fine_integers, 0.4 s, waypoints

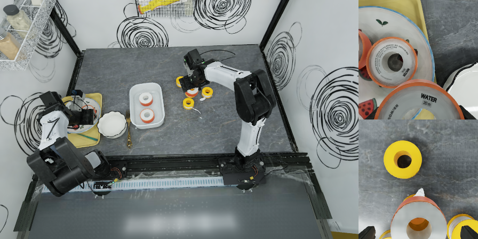R 399 -105 84, 41 14 -90, 34 -94 1, 90. L 229 388 88, 49 -4 -87, -4 -100 2, 71. Camera -191 -21 841, 46 -2 -89, -4 -100 0
39910,-10479,8394,-29499,-5201,-6775,8959,22898,38792,8757,30059,-568,7854,7071

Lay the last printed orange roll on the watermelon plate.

40062,-10449,8358,-29498,-5163,-6862,8968,22611,47844,8594,30019,-49,8703,3043
